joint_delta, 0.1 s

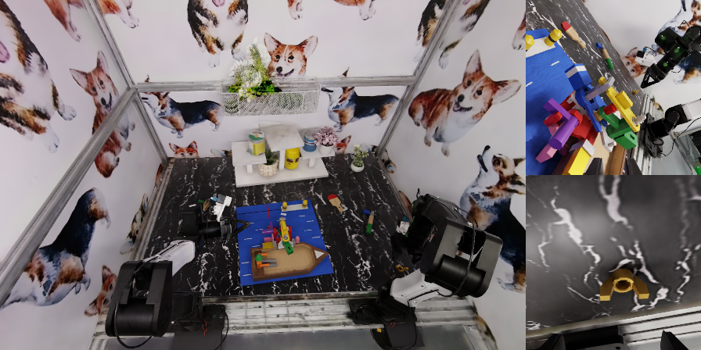R joints -33 86 53 -71 7 -16, 143 -418 72, -27 2 -96, -25 -97 5, 59. L joints -2 74 23 20 72 -24, 249 132 166, 22 -96 -16, -55 -26 79, 17. Camera -145 74 863, 66 -1 -75, -3 -100 -2

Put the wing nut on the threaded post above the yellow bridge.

R474509504509490464501 L500500500500500500499
